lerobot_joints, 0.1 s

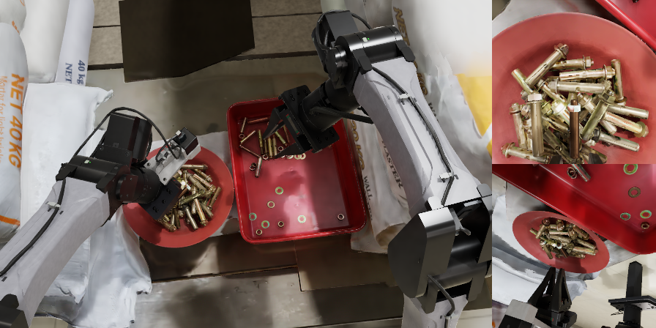R joints 9 119 119 -84 -35 69, 394 -95 300, -2 59 -81, -85 -43 -29, 35. L joints -19 102 73 -38 13 26, 375 96 194, 28 -32 -90, -75 -67 0, 19. Camera 52 -21 934, 44 -3 -90, -10 -99 -2
{"right_j1.pos": 9.3, "right_j2.pos": 118.8, "right_j3.pos": 118.5, "right_j4.pos": -83.9, "right_j5.pos": -35.1, "right_j6.pos": 68.9, "right_grip.pos": 39, "left_j1.pos": -18.9, "left_j2.pos": 101.7, "left_j3.pos": 72.9, "left_j4.pos": -38.2, "left_j5.pos": 12.6, "left_j6.pos": 26.4, "left_grip.pos": 21}

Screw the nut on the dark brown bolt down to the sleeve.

{"right_j1.pos": 9.3, "right_j2.pos": 118.8, "right_j3.pos": 118.5, "right_j4.pos": -83.9, "right_j5.pos": -35.1, "right_j6.pos": 68.9, "right_grip.pos": 39, "left_j1.pos": -18.8, "left_j2.pos": 98.7, "left_j3.pos": 79.2, "left_j4.pos": -47.3, "left_j5.pos": 12.7, "left_j6.pos": 26.6, "left_grip.pos": 21}
